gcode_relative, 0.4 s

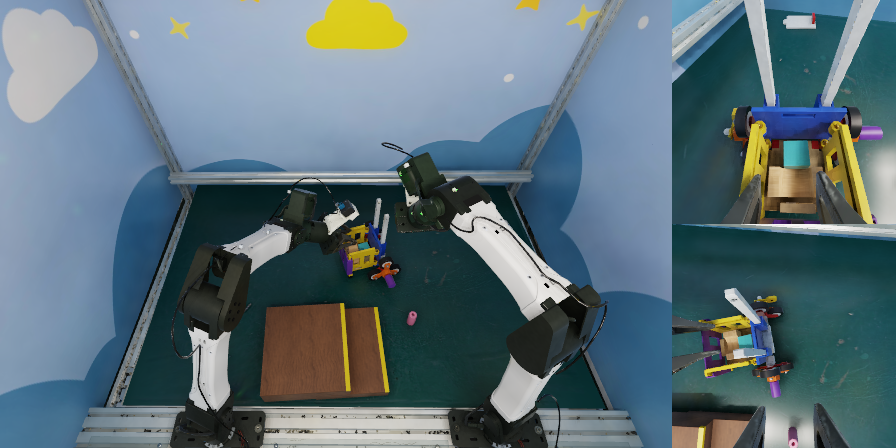R 393 -129 259, 52 6 -85, 10 -99 -1, 36. L 447 8 127, 27 -80 -53, -95 -32 -1, 37. Camera -126 36 892, 63 1 -78, 0 -100 -1

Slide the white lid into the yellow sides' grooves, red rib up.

T1 G91 G1 X0.0 Y0.0 Z0.0 A0.0 B0.0 C0.0 S35.8
T2 G91 G1 X0.1 Y-0.3 Z-1.0 A0.0 B0.3 C0.1 S37.3
